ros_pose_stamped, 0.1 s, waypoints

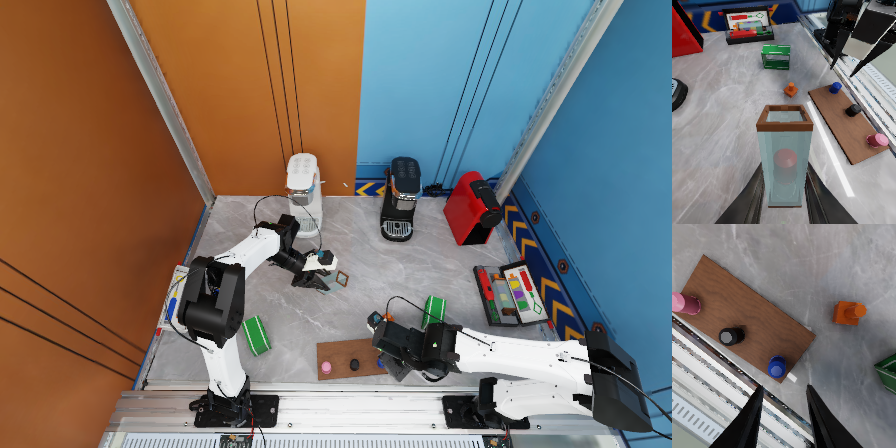R 112 -77 73, 25 21 -95, 66 -75 1, 45. L 299 88 120, -20 -77 -61, -97 25 -1, 37. Camera -123 59 877, 64 1 -76, 1 -100 0
right_pose: {position: {x: 0.1122, y: -0.0771, z: 0.0730}, orientation: {x: -0.923, y: -0.348, z: -0.156, w: 0.056}}
right_gripper: {position: 0.0446}
left_pose: {position: {x: 0.2993, y: 0.0877, z: 0.1204}, orientation: {x: 0.547, y: -0.712, z: 0.272, w: 0.346}}
left_gripper: {position: 0.0366}

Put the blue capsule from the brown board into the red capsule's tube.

right_pose: {position: {x: 0.1096, y: -0.0668, z: 0.0688}, orientation: {x: -0.904, y: -0.370, z: -0.198, w: 0.083}}
left_pose: {position: {x: 0.2988, y: 0.0869, z: 0.1208}, orientation: {x: 0.546, y: -0.714, z: 0.268, w: 0.346}}
left_gripper: {position: 0.0000}
